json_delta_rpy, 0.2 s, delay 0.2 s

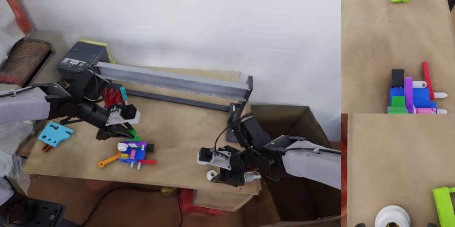R 206 -135 32, 0 52 -85, 100 4 2, 53. L 253 138 108, 4 -71 -70, -100 -4 -2, 14. Camera -49 -39 673, 57 10 -81, 17 -99 0

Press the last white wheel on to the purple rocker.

{"right": {"position": {"x": 0.1, "y": 0.3, "z": 0.6}, "rotation": {"roll": 0.2, "pitch": -0.1, "yaw": 0.0}, "grip": 0.59}, "left": {"grip": 0.00}}
